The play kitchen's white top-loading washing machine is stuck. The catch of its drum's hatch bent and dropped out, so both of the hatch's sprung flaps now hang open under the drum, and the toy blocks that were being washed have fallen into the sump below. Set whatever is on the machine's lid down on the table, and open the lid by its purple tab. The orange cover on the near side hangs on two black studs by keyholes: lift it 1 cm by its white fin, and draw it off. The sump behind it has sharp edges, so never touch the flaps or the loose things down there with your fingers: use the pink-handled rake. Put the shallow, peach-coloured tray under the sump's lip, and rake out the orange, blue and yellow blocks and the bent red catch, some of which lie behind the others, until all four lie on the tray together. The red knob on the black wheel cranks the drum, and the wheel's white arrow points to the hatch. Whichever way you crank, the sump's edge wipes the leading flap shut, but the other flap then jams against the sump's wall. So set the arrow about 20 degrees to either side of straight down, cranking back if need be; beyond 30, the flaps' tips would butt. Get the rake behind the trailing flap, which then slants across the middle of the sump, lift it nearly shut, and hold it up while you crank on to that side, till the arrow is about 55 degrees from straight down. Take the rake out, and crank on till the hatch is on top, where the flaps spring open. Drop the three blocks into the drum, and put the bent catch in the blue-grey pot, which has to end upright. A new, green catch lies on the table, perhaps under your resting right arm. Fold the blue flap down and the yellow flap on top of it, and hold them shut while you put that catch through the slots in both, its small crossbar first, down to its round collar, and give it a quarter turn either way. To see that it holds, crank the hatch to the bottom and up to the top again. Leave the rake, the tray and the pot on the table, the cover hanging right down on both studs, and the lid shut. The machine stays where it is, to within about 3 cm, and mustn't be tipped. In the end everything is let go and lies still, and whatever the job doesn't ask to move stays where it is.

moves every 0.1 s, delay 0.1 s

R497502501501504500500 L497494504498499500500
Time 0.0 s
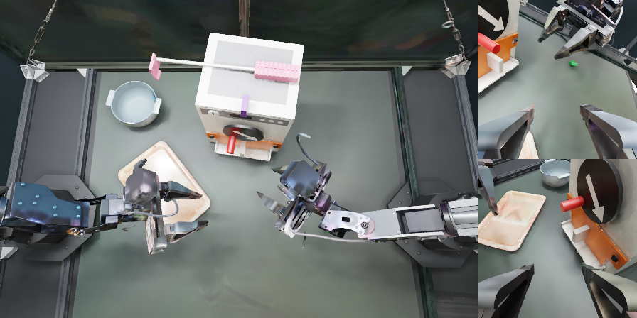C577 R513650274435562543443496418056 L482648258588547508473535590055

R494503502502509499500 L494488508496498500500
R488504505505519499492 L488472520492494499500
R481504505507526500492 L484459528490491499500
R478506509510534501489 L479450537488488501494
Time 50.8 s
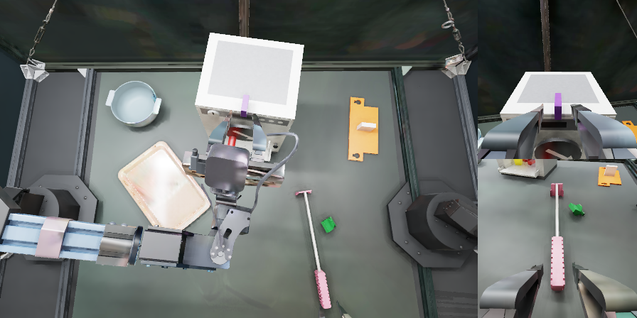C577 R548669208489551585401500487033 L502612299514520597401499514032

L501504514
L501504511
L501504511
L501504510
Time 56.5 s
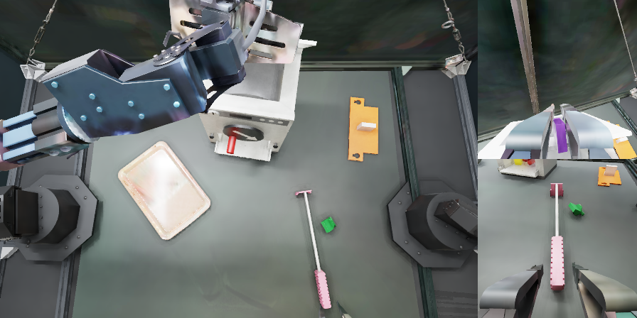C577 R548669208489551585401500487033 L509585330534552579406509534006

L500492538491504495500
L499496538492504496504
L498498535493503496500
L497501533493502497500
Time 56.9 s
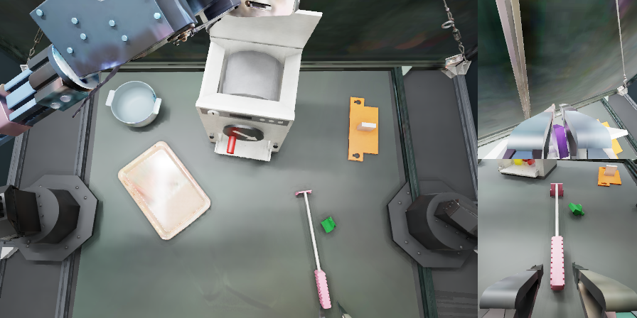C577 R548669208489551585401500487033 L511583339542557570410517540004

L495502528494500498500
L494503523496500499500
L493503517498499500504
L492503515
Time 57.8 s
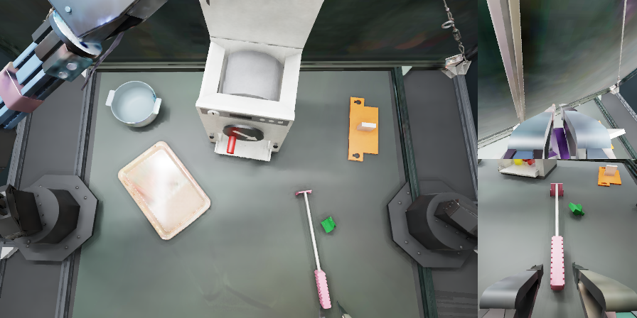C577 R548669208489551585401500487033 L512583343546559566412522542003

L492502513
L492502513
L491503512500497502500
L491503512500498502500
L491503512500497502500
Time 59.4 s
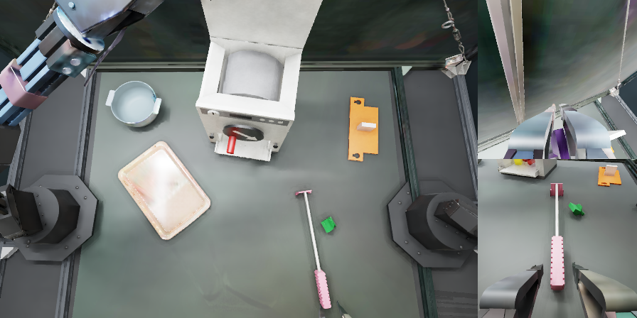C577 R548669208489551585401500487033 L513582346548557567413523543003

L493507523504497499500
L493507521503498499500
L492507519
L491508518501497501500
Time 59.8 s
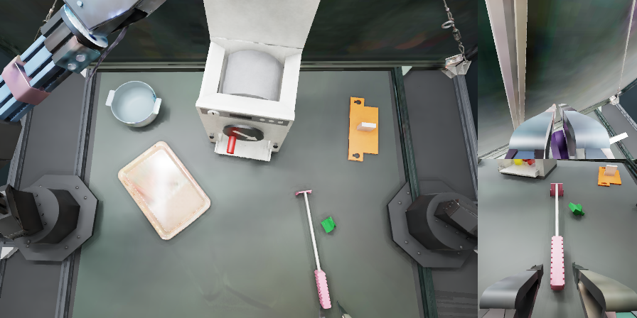C577 R548669208489551585401500487033 L514582350550551570413524544002

L491508519501497501500
L492508519501497501504
L491509518501497501500
L491508517501497501500
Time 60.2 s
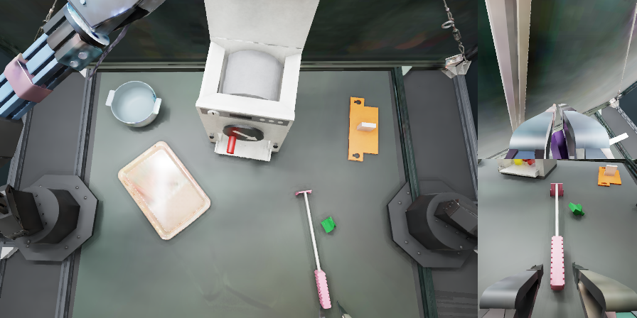C577 R548669208489551585401500487033 L514582352550549571414524545002

L491508515500497501500
L490509514500497502500
L490508513499497502500
L489509512499497502500
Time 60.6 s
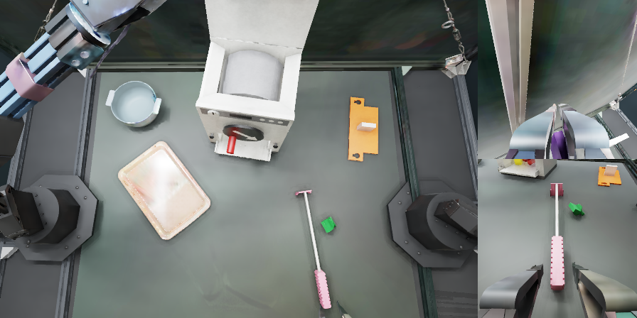C577 R548669208489551585401500487033 L515582353551548571414524545001

L490509512499497502500
L490508511499497502500
L490507511499497502500
L490507511499497502500
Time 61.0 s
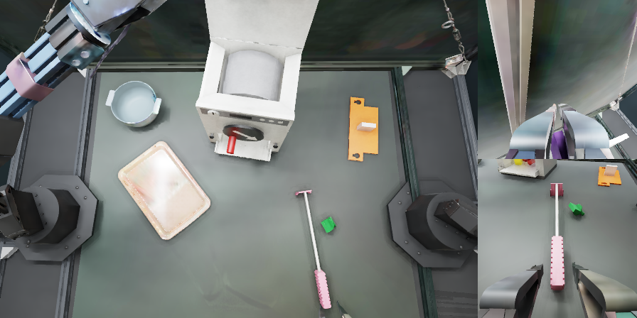C577 R548669208489551585401500487033 L515583354551548572414524545001

L489507510499497502500
L490508511499497502500
L490508511499497502500
L490507510499497502500
L489507511499497502500
L490507510499497502500
L490507510499497503500
L489506511499497502500
L490508510499497503500
L490508510499497503531
L490509510499497503531
L493507507499499502520
L497504503
L496504503
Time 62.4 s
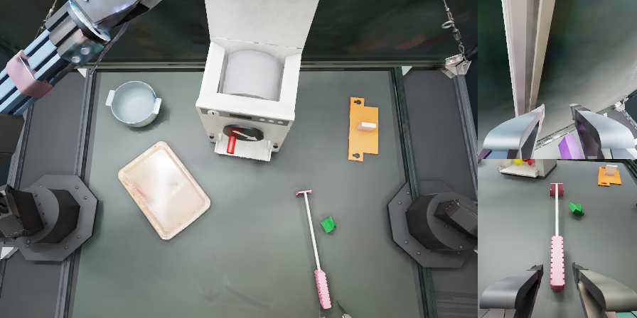C577 R548669208489551585401500487033 L513584356549549572413523543031

L497503503
L497503503
L498499503501499499500
L498495503502499498500
L501484503506499495500
L502475503510499493500
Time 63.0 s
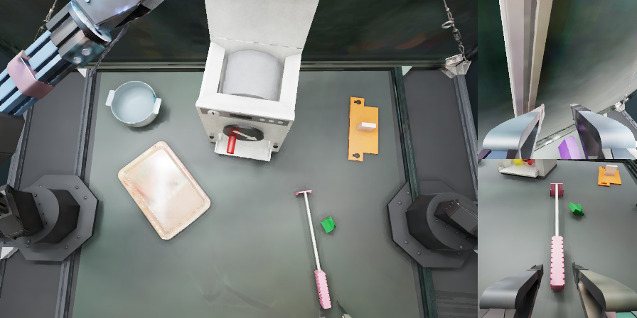C577 R548669208489551585401500487033 L513583356549547573413523543031

L500468498512500492500
L497464492513500491500
L488464477510501492500
L483468464508501494500
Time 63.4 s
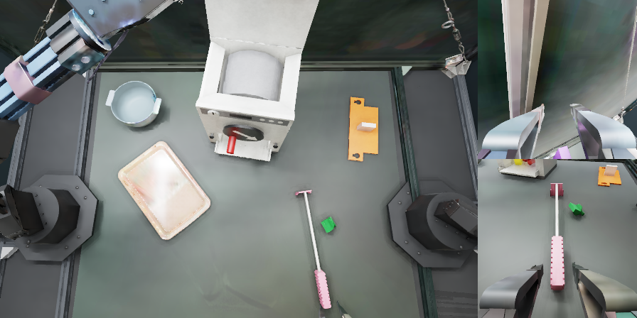C577 R548669208489551585401500487033 L513577356550535579414524544031

L477479450505504498500
L476489440503506502500
L472501433502512509500
L468510431502515514500
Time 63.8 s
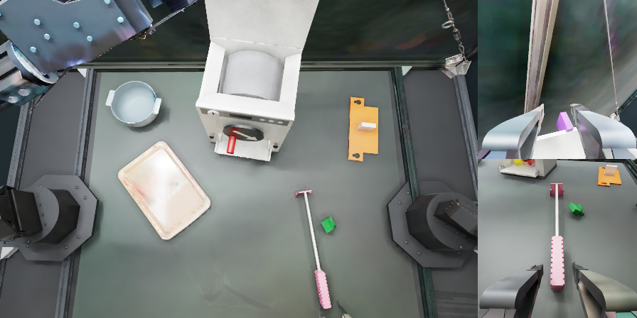C577 R548669208489551585401500487033 L503575340552533578415519549032

L463519431503519519500
L462527430503522521500
L462533431503524522500
L462539433503525522500
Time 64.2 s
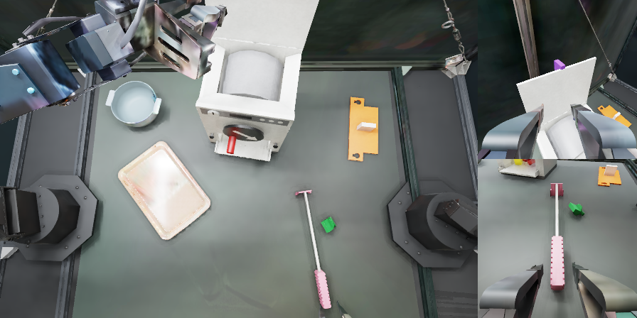C577 R548669208489551585401500487033 L489584319559545567427494568032

L463543435503527522500
L463546436504528522500
L463550440504528521500
L463554442504529521500
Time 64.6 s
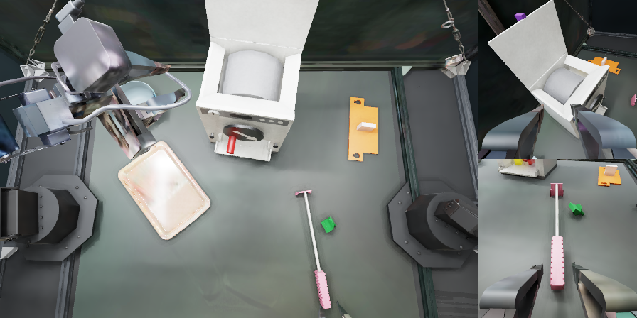C577 R548669208489551585401500487033 L474599298563558551457471586032

L465558446504530521500
L465561449504531522500
L465565453503531523500
L465567456502530523500
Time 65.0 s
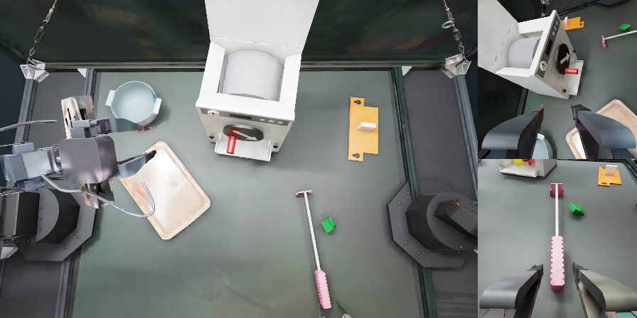C577 R548669208489551585401500487033 L460618283561572533501457590032

L466570459501530525500
L466572462500529527500
L466574466497528530500
L466576469496527533500
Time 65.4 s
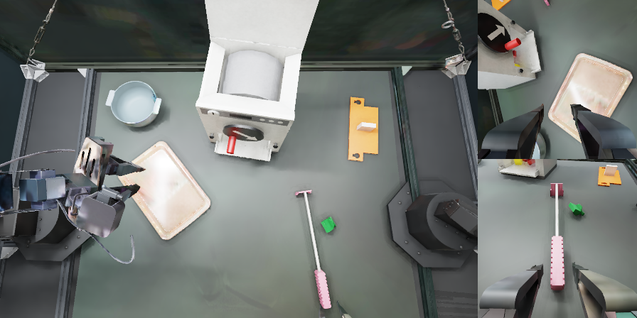C577 R548669208489551585401500487033 L448642272544588517546462580032

L469571474494523533500
L471567478493520533500
L477550483493513525500
L482537488494508519500
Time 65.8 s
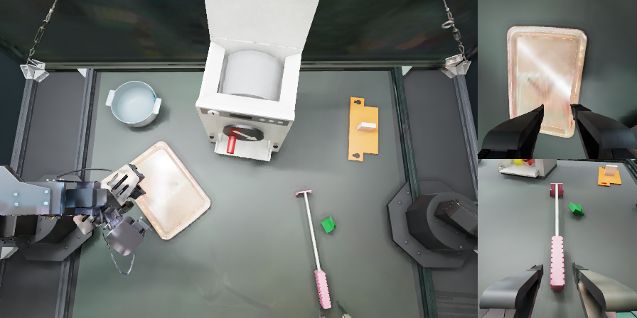C577 R548669208489551585401500487033 L439663265512599505575488565032

L489521491496504511500
L493512494498501506500
L495506494498500503500
L496505495
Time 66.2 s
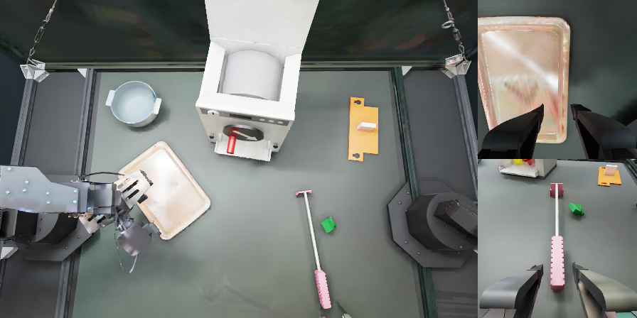C577 R548669208489551585401500487033 L437667265505600502578495562032

L496505495
L496504495
L496505495
L496505495
L497505495
L496505494
L496504495
L497504495
L496505494
L495508494
L495512494
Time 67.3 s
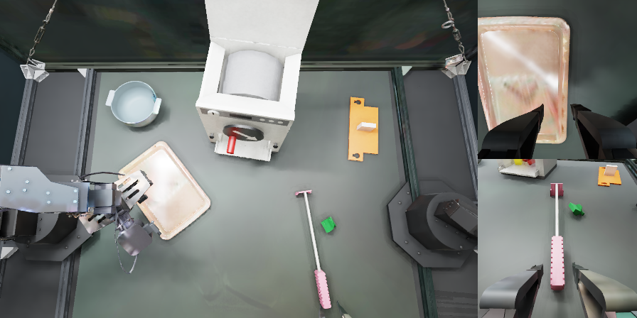C577 R548669208489551585401500487033 L437668265505600502578495562032

L494520492
L493524491
L494519491
L494517492
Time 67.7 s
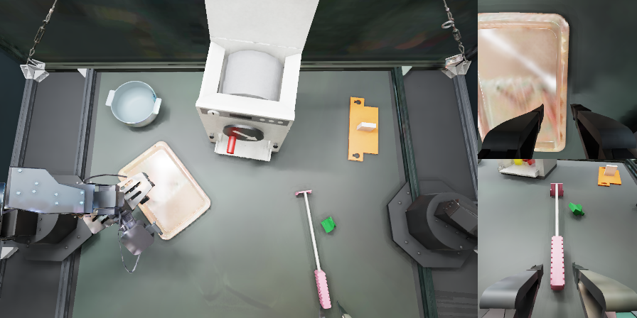C577 R548669208489551585401500487033 L436673264505600502578495562032

L493517492
L494516493
L494514493
L495512493
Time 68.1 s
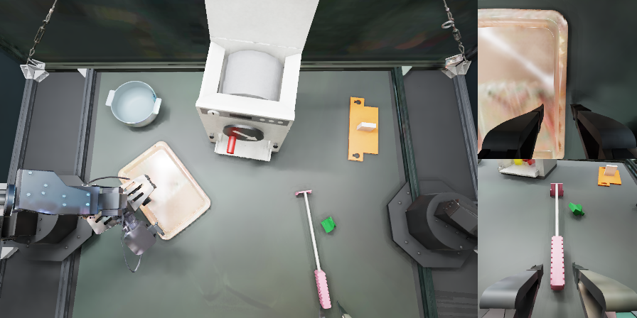C577 R548669208489551585401500487033 L436677264505600502578495562032

L495512493
L494513494
L494512494
L494511494
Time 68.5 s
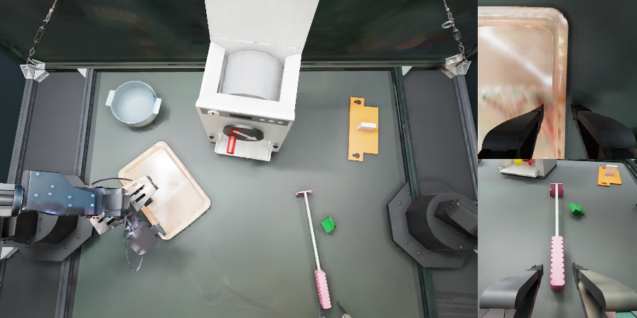C577 R548669208489551585401500487033 L436680263505600501578495562032

L495508494499501502468
L494507494499501502468
L492506493499500503478
L493506493499500503478
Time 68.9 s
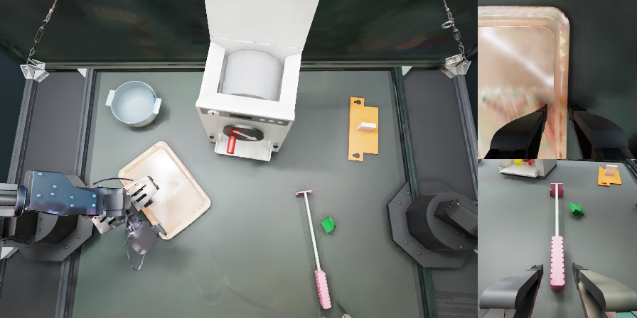C577 R548669208489551585401500487033 L437680264506600502578494562023

L493507494499500503478
L493506494499500503490
L493506493499500503490
L493506494499500503490
L493506494499500503490
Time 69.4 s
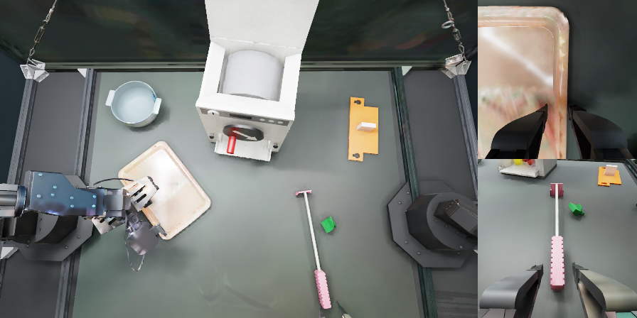C577 R548669208489551585401500487033 L437680264505600502578494562021

L493506494498500503490
L493506494499500503490
L493506493499500503490
L493506493498500503490
L493506494498500503490
L493506494499499503490
L493506493499500503490
L493506494499500503490
L494506494498500503490
L498506494499498502490
L502505494499496502490
L513504492499492501490
L524503492499488500490
L536503490499485499490
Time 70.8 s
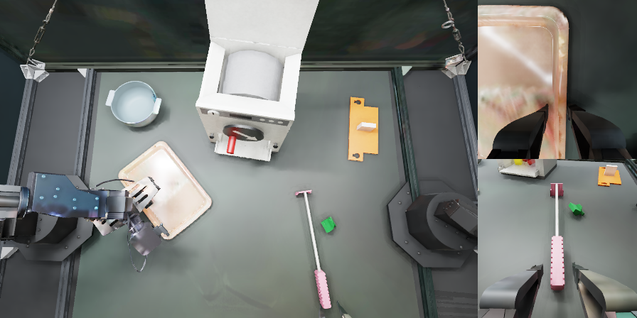C577 R548669208489551585401500487033 L439680262504600503574495568020

L540503490500485499490
L500500500500500500490
L500500500500500500490
L496500500500499500490
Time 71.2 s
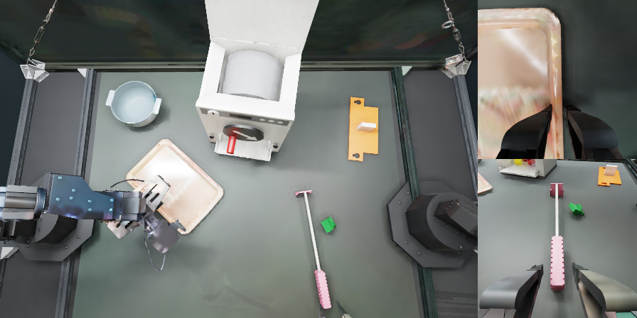C577 R548669208489551585401500487033 L443678264506600504572493569010

L500503497499496501490
L500502497
L500502497
L499502497499499501491
L500501499500500500491
L500500500
hold
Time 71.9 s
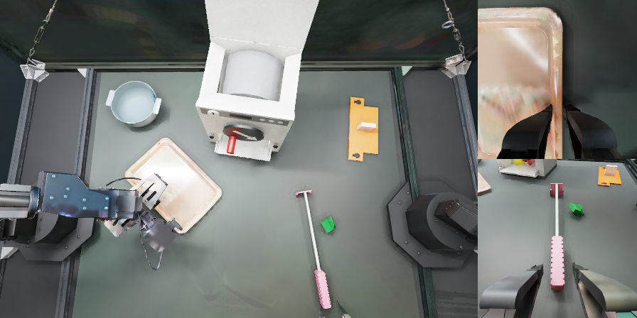C577 R548669208489551585401500487033 L443678264506600505571492570010

hold
hold
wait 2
L502500498
L504500498500498500491
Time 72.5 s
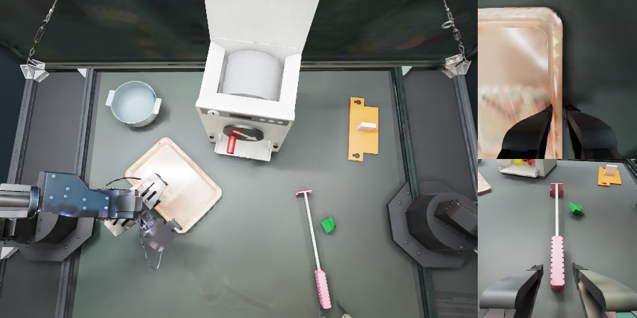C577 R548669208489551585401500487033 L443678264506600505571493570010

L511499496500495500491
L516499495500494500491
L522499492500492501491
L526499490500491501491
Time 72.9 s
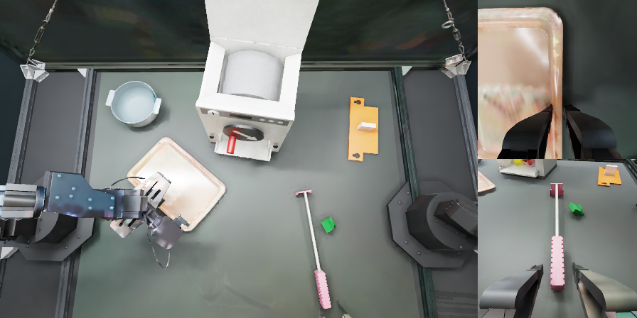C577 R548669208489551585401500487033 L448677264505600505563493578010

L532500488501490500491
L535501486500489500491
L538501485500489500491
L539500486500488500491
